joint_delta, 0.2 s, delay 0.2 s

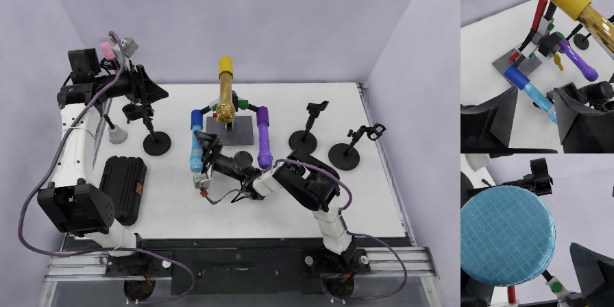R joints 49 123 55 73 -17 -82, 347 128 172, 40 91 10, 5 -13 99, 88. L joints 7 93 100 -41 57 5, 404 214 362, 55 -78 -32, -67 -63 39, 50. Camera -157 12 948, 51 1 -86, -1 -100 -1

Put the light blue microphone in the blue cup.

R541442418524541497499 L560410362580461537499
